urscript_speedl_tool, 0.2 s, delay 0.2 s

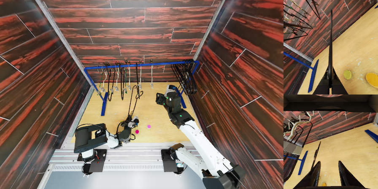R 134 503 392, -21 38 90, 91 42 3, 45. L -104 675 305, 3 3 100, 74 67 -4, 2. Camera 796, 0 79 62, 100 0 0

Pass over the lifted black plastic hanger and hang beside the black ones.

speedl(in_tool([-0.203, 0.020, 0.051, 0.09, -0.14, 0.27]), a=5) # right
rq_move(126) # right
speedl(in_tool([0.101, 0.002, 0.039, -0.08, 0.18, 0.32]), a=5) # left
rq_move(255) # left
